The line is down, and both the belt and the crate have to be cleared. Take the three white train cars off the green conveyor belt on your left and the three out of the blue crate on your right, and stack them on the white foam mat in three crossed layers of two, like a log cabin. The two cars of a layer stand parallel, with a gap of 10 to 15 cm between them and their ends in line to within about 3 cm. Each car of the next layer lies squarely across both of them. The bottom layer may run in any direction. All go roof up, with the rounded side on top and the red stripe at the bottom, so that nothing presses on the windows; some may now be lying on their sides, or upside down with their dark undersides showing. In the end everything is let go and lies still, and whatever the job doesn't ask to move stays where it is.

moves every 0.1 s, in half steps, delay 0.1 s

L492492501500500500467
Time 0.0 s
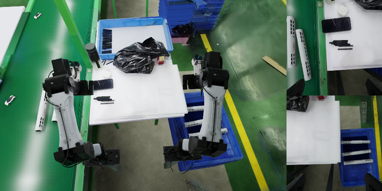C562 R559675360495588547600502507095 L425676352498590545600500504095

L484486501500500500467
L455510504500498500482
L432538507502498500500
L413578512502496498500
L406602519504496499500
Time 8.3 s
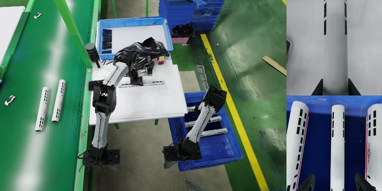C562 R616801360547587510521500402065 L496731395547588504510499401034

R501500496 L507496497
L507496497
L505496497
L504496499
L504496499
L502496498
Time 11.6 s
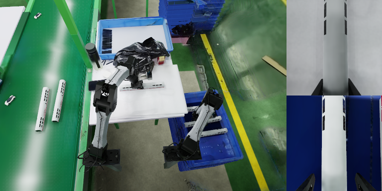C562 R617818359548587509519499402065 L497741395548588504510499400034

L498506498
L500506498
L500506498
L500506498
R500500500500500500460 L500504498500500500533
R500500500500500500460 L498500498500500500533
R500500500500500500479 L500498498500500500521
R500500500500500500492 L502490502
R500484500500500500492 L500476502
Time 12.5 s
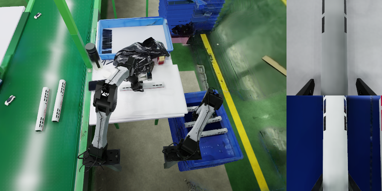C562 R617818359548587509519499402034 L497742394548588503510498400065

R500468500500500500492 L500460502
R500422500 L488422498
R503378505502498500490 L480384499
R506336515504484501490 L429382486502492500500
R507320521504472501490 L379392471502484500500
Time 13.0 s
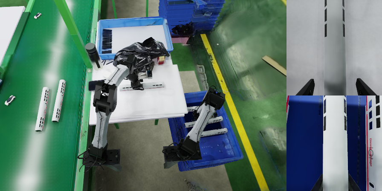C562 R617801358549587510521499402034 L493734394548588503511498401065

R503326517502452502490 L336416460502470500500
R496340510497436504490 L326432462504462501500
R483360503495422505490 L338450464506458499500
R473372504493414505490 L352458473508456499500
R456378507493406505490 L354462477510452500500
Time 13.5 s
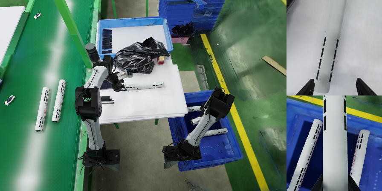C562 R618770359543586527553500415034 L459729384545588513537494407065

R446380507495404505490 L351460481512448500500
R426384506495402505490 L349460481512446502500
R412392503495402505490 L347460480510446502500
R394402500495400507490 L349462479510446504500
R385410499495400507490 L346466476508446503500
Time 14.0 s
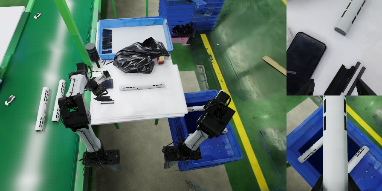C562 R608748360524587543589498454034 L428727379538588529568496426065

R374414499497402508490 L347468472505446505500
R368416502501402506490 L347468472505446505500
R355426504503402507490 L347468470505446505500
R350434501503402507490 L345468470505446507500
R348442499505404507490 L341468471503444507500
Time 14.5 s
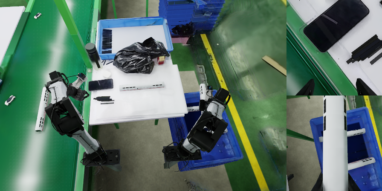C562 R586737359498589546600499507034 L398727372525587541589495455065

R350446497505406507490 L336468474503444509500
R350448497507408507490 L332474476501444506500
R351448495507408509490 L334482472499444506500
R353448493507410509490 L333484470499444506500
R353446491507410509490 L333482468497444506500
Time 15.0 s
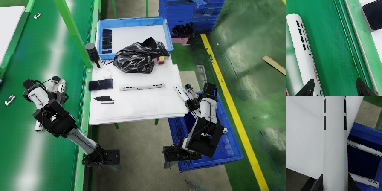C562 R562732359475590537584501554034 L370726367511587548599496485065

R354448489507412509490 L333484468499450506500
R354450486504412511490 L335490466497458506500
R357458482502414512490 L364506465495470503500
R359460480500414512490 L390518467494478501500
R356462478500416512490 L437522475494486499500
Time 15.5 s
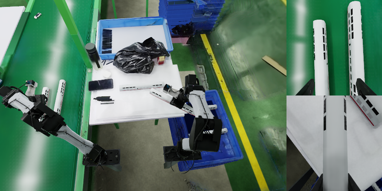C562 R536726359460590519543500590034 L340729362497587550600499509065

R354464477500418512490 L464518484496492499500
R348474476498426514490 L482500489496496501500
R346486474496436513490 L485488493497496504500
R368508476496454513490 L485484493497496506500
R394524480498468512490 L485482493499496506500
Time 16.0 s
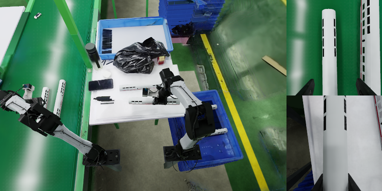C562 R507726357456590497497502600034 L337733361498587548599496510065

R433524489500484512490 L485482493499496506500
R458522495500492512490 L485482493499496506500
R479508494498498512490 L485482493499496506500
R483498491496498511490 L487484494499496504500
R484490489496498511490 L493488495
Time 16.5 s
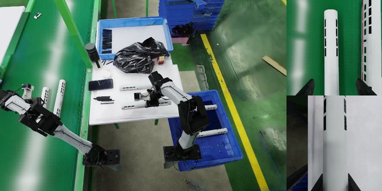C562 R501732357455589495491501600034 L336732361496587548599498511065

R484488487496498511490 L499492496
R487490484494496509490 L502496498
R487490482494496509490 L502496498
R489490484494496509490 L502494500
R491490484495498507490 L502496500
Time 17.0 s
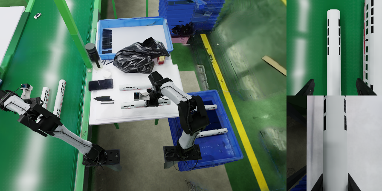C562 R499732357452588494491501600034 L336732360496588548599498512065

R493490491 L500496500
R497492493 L500496502
R501494496 L500496502
R502494498 L500496502
R502496500 L500496500
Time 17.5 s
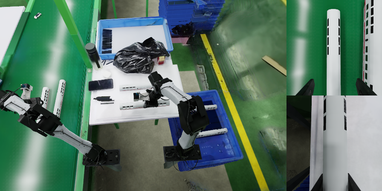C562 R499732356451587493490503599034 L336732360496588548599498512065

R502496500 L500496502
L500496502
L500496500
hold
hold
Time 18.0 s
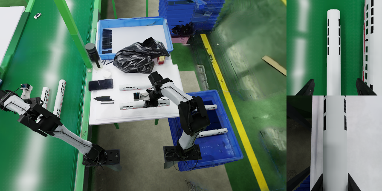C562 R499731356451587493490502599034 L335732360496588548599498512065

hold
R502508502 L500508500
R502514502 L500518500
R500532502 L500546500
R499548504 L500574500
R499554508 L500588498
R496556513 L496588501
R493546515 L493576503
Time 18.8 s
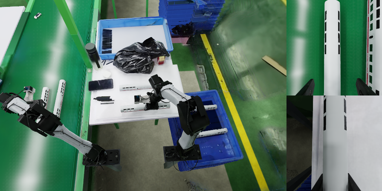C562 R500738354451587492490504599034 L336739360495588548599499512065

R493538515 L494570501
R496524513 L498562500
R496518511 L502556498
R496516510 L505550497497500495500
R499516508 L507550495495500493500
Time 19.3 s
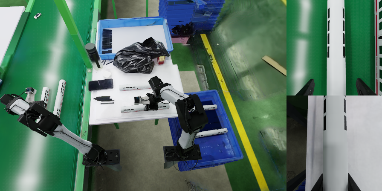C562 R499740355451587494490502600034 L334742361493587549599502512065

R499516506 L509550495495500493500
R499514504 L509550493495500493500
R499506504 L509544493495500493500
L505528497
L500508500
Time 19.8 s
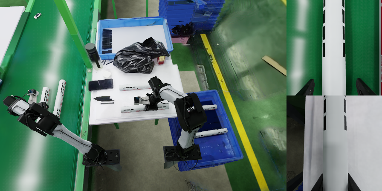C562 R499742355451587493491503600034 L336749360496588547599498512065

L498496502
L498494502
L498494500
L500494500
L500494500
L500496500
L500496500
L500496500
L500496500
L500496500
R500500502502498500533 L500496500500500500460
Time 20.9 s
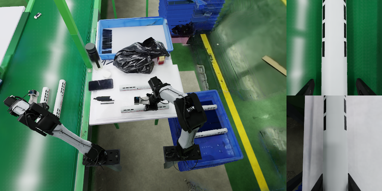C562 R499742355451587493491503600034 L336749360495588547599499512065

R500500502502498500533 L500496500500500500460
R500498500500500500522 L500496500500500500478
L500496500500500500492
R500482498 L500480500500500500491
R500464498 L500466500500500500491
R510420502 L504422501
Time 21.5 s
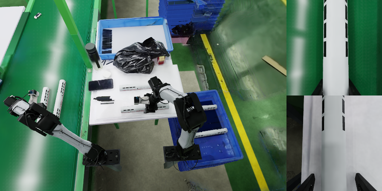C562 R499742356451587493491502600065 L336748360496588547599498512034

R520382503500502500500 L506382503
R569380512499516496500 L547358508
R619398518493530491500 L591350513503500505490
R652446514483548483500 L642378514
R655478510475556480500 L669416522
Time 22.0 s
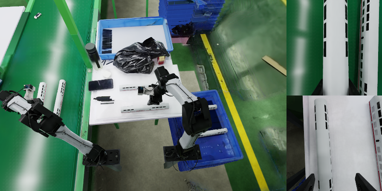C562 R512723364452588502505501600065 L345726360494588548599500512034

R639494505475564480500 L675456521501500496490
R630498510479570480500 L663474519
R627500515483578479500 L653478520504494503490
R624500521485582479500 L648474525505492505490
R626502523487584482500 L645472529507492507490
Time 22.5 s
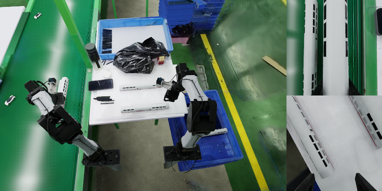C562 R540725369467594509552510585065 L388721363499589545600497507034

R627504528489586482500 L645476529507490505490
R628506532491588482500 L646480527507488505490
R628512536493588483500 L646482525506488503490
R627514538494588485500 L644482524506486503490
R629514538496590485500 L642482524508484503490
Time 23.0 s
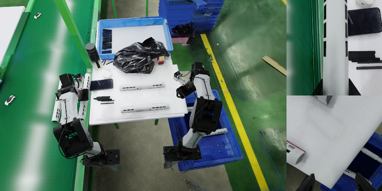C562 R561727374481597516586508550065 L419718367499589545600499503034

R631514538499590484500 L644482522508482503490
R631516538501590484500 L644484522506480501490
R629524538503590484500 L642482524508480501490
R629532538505592485500 L639480528508478501490
R624546535507592483500 L637486531506478501490
